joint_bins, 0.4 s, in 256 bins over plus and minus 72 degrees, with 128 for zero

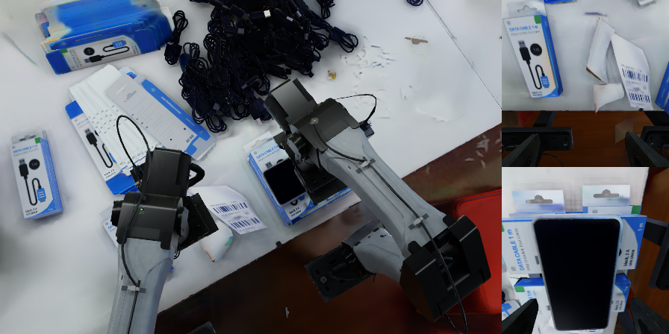R joints 6 75 56 -74 0 96, 188 -188 114, -5 0 -100, -100 0 5, 92. L joints -36 84 74 -81 0 -37, 194 67 163, -1 0 -100, 1 -100 0, 81. Camera 75 -6 1078, 17 -10 -98, -49 -87 0

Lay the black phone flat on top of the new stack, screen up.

104 132 152 109 128 104 255 128 128 128 128 128 128 226
